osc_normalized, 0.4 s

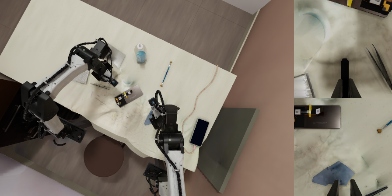R 327 -104 130, 26 39 -88, 83 -56 0, 16. L 384 218 53, -8 -25 -97, -95 31 0, 9. Camera 330 -46 865, 5 2 -100, 44 -90 0

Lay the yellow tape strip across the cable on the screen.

[0.000, 0.000, 0.000, 0.000, 0.000, 0.000, 0.64, -0.006, 0.017, -0.186, -0.002, 0.015, 0.013, 1.00]
